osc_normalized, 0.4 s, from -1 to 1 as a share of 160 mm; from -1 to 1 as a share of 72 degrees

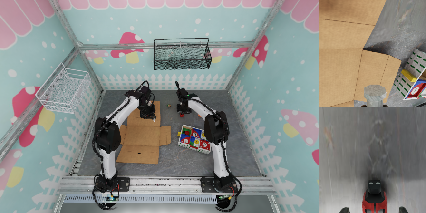R 477 -137 42, 27 0 -96, -1 -100 -1, 47. L 370 73 135, -1 -43 -90, 15 -89 43, 13. Camera -89 23 881, 59 1 -80, 1 -100 -1

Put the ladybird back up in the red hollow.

[0.003, -0.002, -0.056, -0.003, 0.006, 0.000, -0.03, 0.000, 0.000, 0.000, 0.000, 0.000, 0.000, 0.87]
